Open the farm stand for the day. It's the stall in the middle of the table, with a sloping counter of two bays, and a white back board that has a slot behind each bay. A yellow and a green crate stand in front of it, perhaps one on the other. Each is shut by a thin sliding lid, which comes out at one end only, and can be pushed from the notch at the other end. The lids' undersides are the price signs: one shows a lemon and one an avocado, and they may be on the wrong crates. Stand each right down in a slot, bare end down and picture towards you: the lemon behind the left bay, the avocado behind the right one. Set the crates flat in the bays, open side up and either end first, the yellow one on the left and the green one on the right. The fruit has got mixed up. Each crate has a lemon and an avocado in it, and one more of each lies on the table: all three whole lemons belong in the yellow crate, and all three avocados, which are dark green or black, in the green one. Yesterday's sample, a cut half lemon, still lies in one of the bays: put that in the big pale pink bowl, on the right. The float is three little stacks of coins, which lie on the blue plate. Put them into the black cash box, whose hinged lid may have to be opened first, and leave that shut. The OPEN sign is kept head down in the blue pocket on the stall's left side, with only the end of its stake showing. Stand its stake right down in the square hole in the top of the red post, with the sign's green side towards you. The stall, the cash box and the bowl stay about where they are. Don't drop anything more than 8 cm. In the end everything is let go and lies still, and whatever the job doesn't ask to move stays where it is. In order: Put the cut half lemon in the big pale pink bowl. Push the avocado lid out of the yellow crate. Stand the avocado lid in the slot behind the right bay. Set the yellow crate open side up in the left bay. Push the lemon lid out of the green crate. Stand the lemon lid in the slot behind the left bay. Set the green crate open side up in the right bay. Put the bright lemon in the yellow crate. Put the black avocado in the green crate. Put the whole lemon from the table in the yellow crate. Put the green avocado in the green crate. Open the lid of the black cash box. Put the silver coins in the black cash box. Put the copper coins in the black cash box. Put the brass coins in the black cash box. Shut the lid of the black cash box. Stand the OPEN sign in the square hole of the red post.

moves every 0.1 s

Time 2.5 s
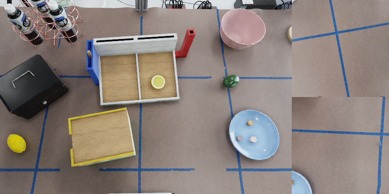C571 R668644307488599500599512505087 L294637302505600502598495481087

R489502501500500500492
R477504502501500499492
R454508504502500499492
R433510507503499498490
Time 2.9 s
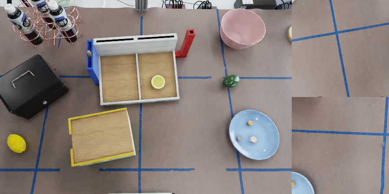C571 R664645308488599501599512504081 L294637302505600502598495481087

R412513508504499498500
R396515509505499498500
R386517508506499498500
R379517508506499498500
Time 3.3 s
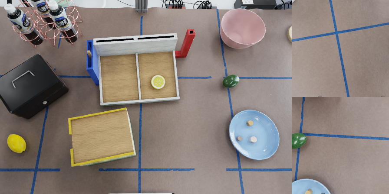C571 R641649310490599504599509505077 L294637302505600502598495481087

R376518508506499498500
R375518508506499498500
R374518508506499498500
R374518507506499498500
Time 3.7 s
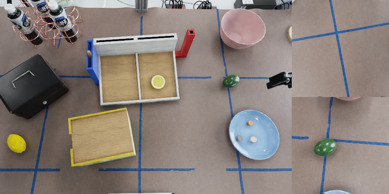C571 R612653312492599509600507507077 L294637302505600502598495481087

R374519507506499498500
R374519506506499498500
R374519506506499498500
R375519506506499498500
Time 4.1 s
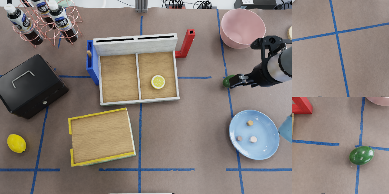C571 R582658314494599514600505508077 L294637302505600502598495481087

R375519507506499498500
R375519507505499498500
R375519507505500498500
R375519507505500498500
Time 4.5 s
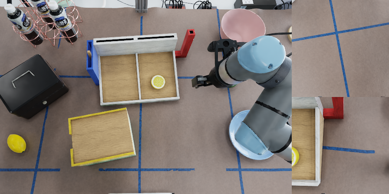C571 R552662317496598518600503509077 L294637302505600502598495481087

R382517506505500498500
R388515505505499498500
R407512503504499498500
R425509502504499499500
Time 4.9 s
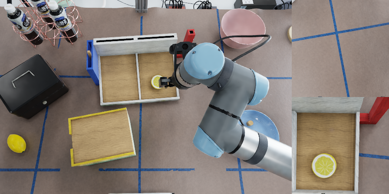C571 R526666318497597522600501509077 L294637302505600502598495481087

R449506500
R469504500
R483502499
R491501499
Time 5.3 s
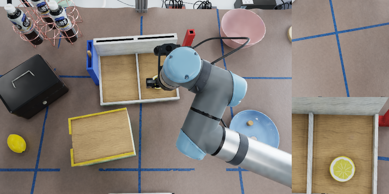C571 R517668318498597524600500509077 L294637302505600502598495481087

R495500499
R497500500
R497500500
R498500500
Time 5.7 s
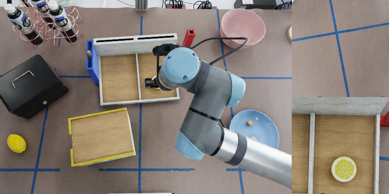C571 R516668318498597524600500509077 L294637302505600502598495481087

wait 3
R498504505499502500500
R497508510499503501500
R495520518499506501500
R494529525499508502500
R495538528499508502500
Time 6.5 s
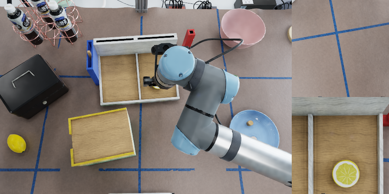C571 R514672322498597524600501506077 L294637302505600502598495481087

R496544528499507502500
R497543524499505501500
R499540519500503501500
R500531514
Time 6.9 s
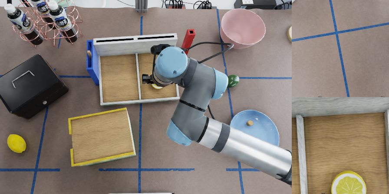C571 R513682327498597523600502501077 L294637302505600502598495481087

R500523510
R500515506500501500460
R500509503500501500460
R500505501500500500460
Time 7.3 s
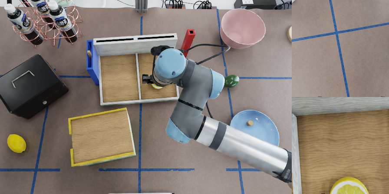C571 R513687329498597523600502500073 L294637302505600502598495481087

R500502500
R500501500500500500460
R500501500500500500460
R504498497500500500460
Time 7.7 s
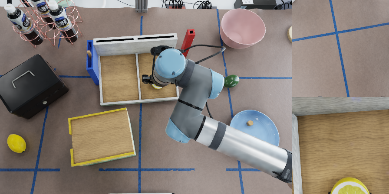C571 R513687329497597523600503500057 L294637302505600502598495481087

R504499497500500500460
R504499497500500500460
R504499498
R503500499
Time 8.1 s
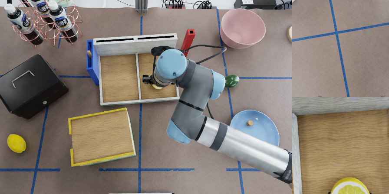C571 R513686329497597524600503500057 L294637302505600502598495481087

R503500499
R502501499
R502501499
R502501499
R502501499
R502501500
R502500500
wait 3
R501495499 L511501497500503500460
R501489498 L521501495500505500460
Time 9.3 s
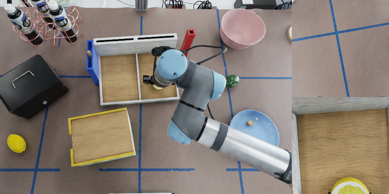C571 R514686328497597523600503500057 L295637302505600502598495481087

R504475498 L543502489500510501460
R507463499 L560503484500514501490
R519448507 L580503478500519501460
R530437513 L594503474500523501460
